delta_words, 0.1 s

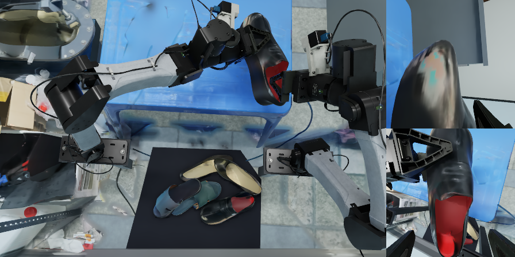R 230 709 261, -40 79 47, 92 33 22, 92. L 172 751 383, 86 32 40, 39 -92 -9, 60. Camera 1455, 0 98 20, 100 0 0

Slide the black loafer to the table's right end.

R left 6 down 16 away 2 tipnear 1 ccw 1 tipleft 1 L right 0 close 39
